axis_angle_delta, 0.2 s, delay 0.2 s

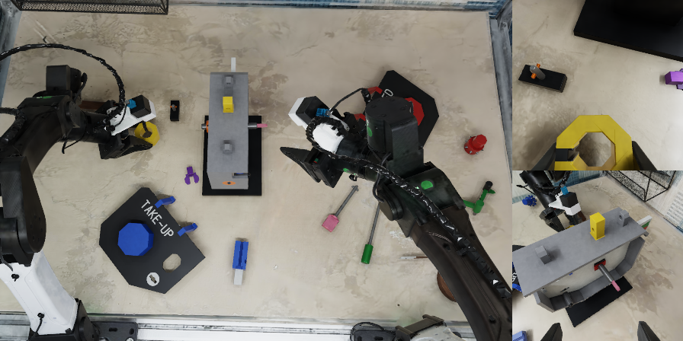R 329 -77 254, 44 73 -52, 86 -50 3, 57. L 406 228 46, 18 -66 -73, -96 -29 3, 46. Camera 33 -11 1002, 30 0 -95, 3 -100 1

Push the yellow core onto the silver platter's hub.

right position: 0.0 0.0 0.0; rotation: 0.13 -0.68 -0.72 0.1; gripper: 5.8
left position: 0.6 0.2 1.6; rotation: 0.05 -1.00 0.00 2.2; gripper: 0.0
